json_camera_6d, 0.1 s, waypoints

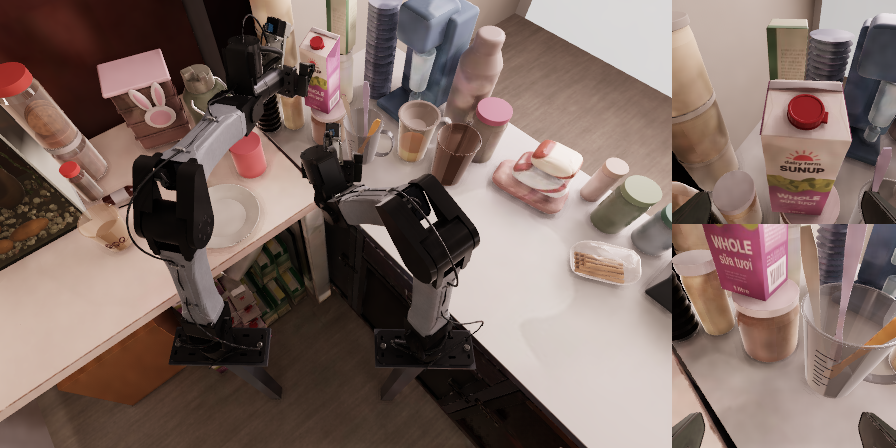R -6 -169 930, 5 -62 78, 100 5 -3, 92. L -95 -362 863, 43 -62 65, 90 37 -25, 91. Camera 849, -1 -51 -86
{"right": {"position": [-0.006, -0.169, 0.930], "rotation": [0.020, -0.781, -0.624, 0.998, 0.050, -0.030], "gripper": 0.092}, "left": {"position": [-0.095, -0.362, 0.863], "rotation": [0.088, -0.692, -0.717, 0.897, 0.368, -0.246], "gripper": 0.091}}

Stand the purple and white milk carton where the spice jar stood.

{"right": {"position": [-0.040, -0.192, 0.979], "rotation": [0.030, -0.710, -0.704, 0.970, 0.191, -0.152], "gripper": 0.092}, "left": {"position": [-0.070, -0.375, 0.882], "rotation": [0.111, -0.679, -0.726, 0.867, 0.423, -0.264], "gripper": 0.092}}
